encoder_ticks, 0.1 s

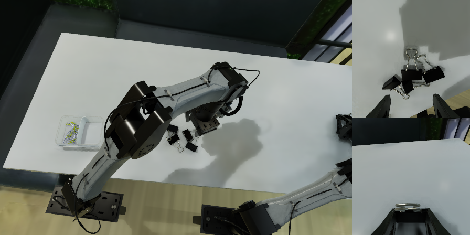R joints -60 152 107 7 -58 -30, 425 -671 17, 94 7 -33, 5 -100 -7, 39. L joints -48 134 117 -86 -2 7, 271 -69 71, -12 18 -98, -83 -56 -1, 59. Camera -14 7 712, 44 -2 -90, 12 -99 8
1370,3778,3261,2125,1391,1710,39,1501,3569,3383,1069,2028,2128,59

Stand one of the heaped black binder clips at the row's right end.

1371,3776,3256,2122,1398,1711,32,1501,3569,3383,1069,2028,2128,59
